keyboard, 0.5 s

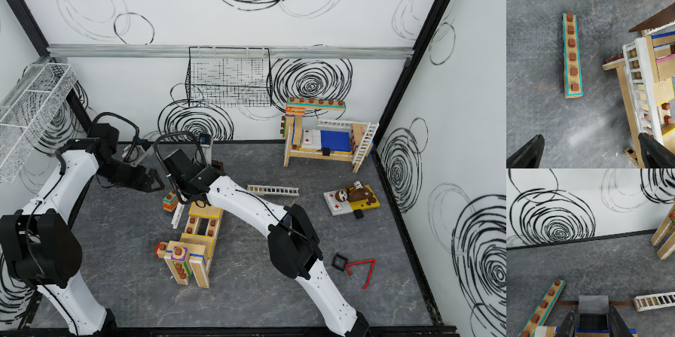R -125 689 589, 10 48 87, 99 2 -13, 26. L -304 714 524, 43 87 26, 87 -32 -38, 89. Camera 897, 1 77 64, 100 -1 0

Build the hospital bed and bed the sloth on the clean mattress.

R> a2 f9 s5 i1 x26 L> f1 s1
